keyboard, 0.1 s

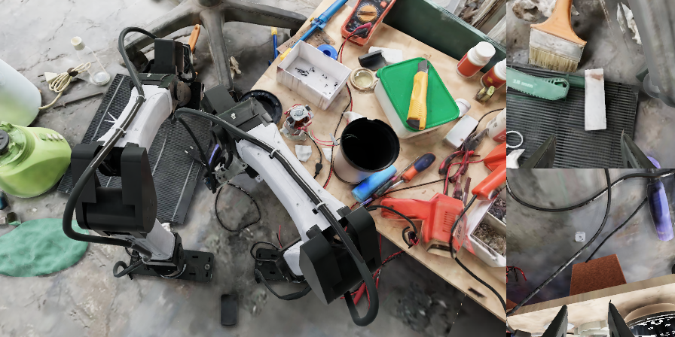R 11 698 271, 16 97 18, -60 -5 80, 34. L -165 743 461, 5 87 49, 99 1 -10, 57. Camera 842, 1 94 33, 100 -1 0

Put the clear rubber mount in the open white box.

R> a1 f9 w1 q2 x1 L> d1 f4 x1
